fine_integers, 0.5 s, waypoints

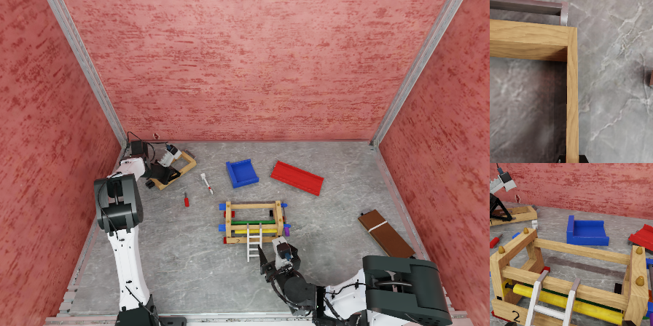R 204 -37 128, 93 34 -11, 35 -94 1, 66. L 551 312 23, 42 -56 -71, -67 -72 17, 7. Camera -101 51 885, 63 -2 -77, -1 -100 1
20366,-3743,12806,-21548,-3983,-19278,6556,55072,31170,2269,24261,-8621,8749,667

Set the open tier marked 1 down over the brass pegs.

20366,-3732,12807,-21549,-3987,-19272,6606,53319,25050,10812,23417,-10159,9175,0
